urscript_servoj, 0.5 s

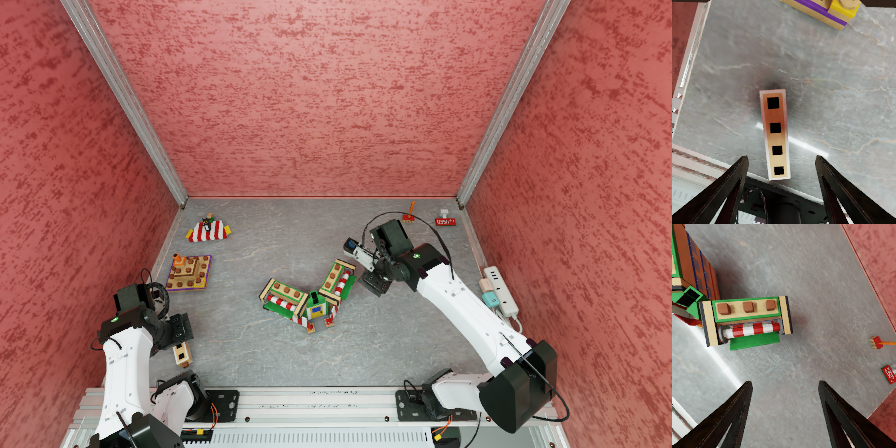R joints 29 76 71 -55 -1 -30, 284 -142 194, 43 26 -87, 81 -54 24, 69. L joints 29 51 37 -62 2 3, 146 381 83, 23 10 -97, 44 -90 2, 70. Camera -122 -36 893, 63 -1 -77, -1 -100 1
servoj([0.5066, 1.3278, 1.2347, -0.9539, -0.0157, -0.5252]) # right
rq_move(66) # right
servoj([0.5046, 0.8858, 0.6418, -1.0770, 0.0272, 0.0453]) # left
rq_move(61) # left

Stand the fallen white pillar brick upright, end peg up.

rq_move(64) # right
servoj([0.5022, 0.8816, 0.6049, -1.0356, 0.0011, 0.0208]) # left
rq_move(64) # left
